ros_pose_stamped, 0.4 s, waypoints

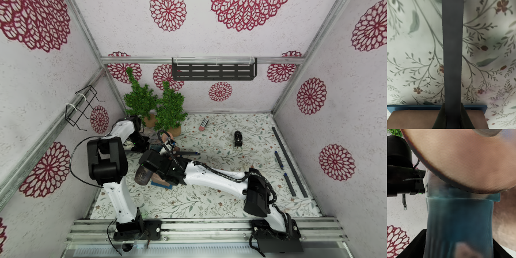R 260 250 198, 61 52 -60, -20 -63 -75, 67. L 372 336 62, -4 -12 -99, 97 -23 -1, 14. Camera -56 59 795, 63 0 -77, -1 -100 0
right_pose: {position: {x: 0.2598, y: 0.2497, z: 0.1979}, orientation: {x: -0.866, y: 0.225, z: -0.254, w: 0.368}}
right_gripper: {position: 0.0667}
left_pose: {position: {x: 0.3718, y: 0.3360, z: 0.0623}, orientation: {x: 0.783, y: 0.618, z: -0.051, w: 0.036}}
left_gripper: {position: 0.0140}

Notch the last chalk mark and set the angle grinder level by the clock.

right_pose: {position: {x: 0.2492, y: 0.2504, z: 0.1880}, orientation: {x: -0.816, y: 0.242, z: -0.266, w: 0.452}}
right_gripper: {position: 0.0267}
left_pose: {position: {x: 0.3719, y: 0.3356, z: 0.0620}, orientation: {x: 0.785, y: 0.617, z: -0.050, w: 0.034}}
left_gripper: {position: 0.0000}
